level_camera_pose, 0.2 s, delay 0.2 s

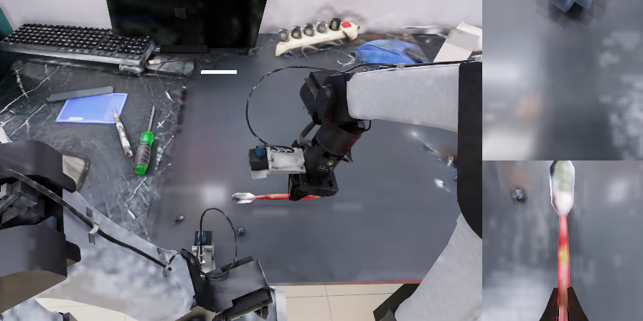R 108 518 349, -28 96 -3, -3 2 100, 10. L -57 619 184, -2 94 35, 100 2 2, 33. Camera 571, 1 77 64, 100 -2 0
R527630337472596497497502600010 L486655296498594535600502502033

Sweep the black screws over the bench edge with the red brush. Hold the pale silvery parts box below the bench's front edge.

R527632339469595498494500600005 L486655296498594535600502502000
